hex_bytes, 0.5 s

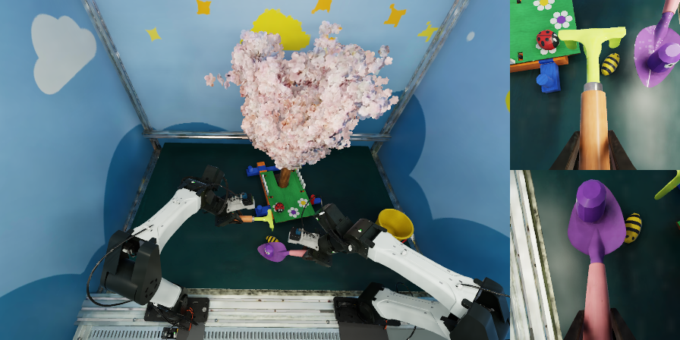R 175 757 272, -46 88 7, 23 4 97, 22. L -47 732 386, 62 78 3, 7 -2 -100, 22. Camera 870, 1 77 64, 100 -1 0

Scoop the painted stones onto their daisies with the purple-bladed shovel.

60A7136D28267FB7CAFFF9C47CE9BE8D08A46ECFFF
